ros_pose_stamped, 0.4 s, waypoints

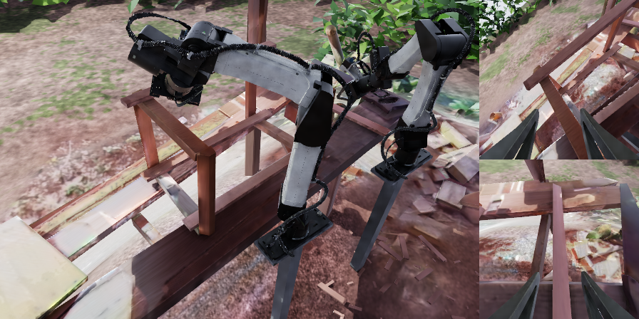R 350 -331 48, 71 12 -69, 15 -99 -1, 60. L 302 381 353, 73 -18 -66, -48 -82 -31, 60. Camera -363 667 814, 59 -42 -69, -58 -82 0
right_pose: {position: {x: 0.3505, y: -0.3313, z: 0.0476}, orientation: {x: -0.917, y: -0.065, z: -0.391, w: 0.036}}
right_gripper: {position: 0.0598}
left_pose: {position: {x: 0.3024, y: 0.3807, z: 0.3535}, orientation: {x: -0.860, y: 0.298, z: -0.413, w: 0.040}}
left_gripper: {position: 0.0599}

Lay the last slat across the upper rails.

right_pose: {position: {x: 0.3526, y: -0.3275, z: 0.0511}, orientation: {x: -0.911, y: -0.076, z: -0.404, w: 0.045}}
right_gripper: {position: 0.0603}
left_pose: {position: {x: 0.2565, y: 0.4234, z: 0.3587}, orientation: {x: -0.904, y: 0.111, z: -0.409, w: 0.060}}
left_gripper: {position: 0.0597}
